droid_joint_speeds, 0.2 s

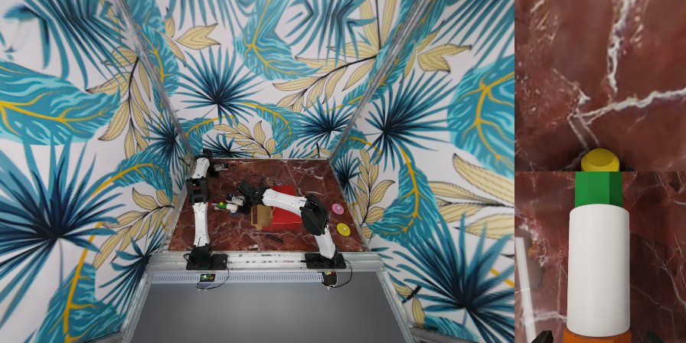R joints 57 122 98 -38 -10 -21, 257 149 95, 9 49 -87, 99 -17 0, 55. L joints 8 152 140 -63 9 79, 564 354 20, 26 -11 -96, -92 -32 -21, 30. Camera -105 62 890, 63 -2 -78, -1 -100 2

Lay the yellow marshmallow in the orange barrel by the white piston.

[0.00, 0.00, 0.00, 0.00, -0.01, 0.00, 0.39, 0.00, 0.00, 0.00, 0.00, 0.00, 0.00, 0.79]
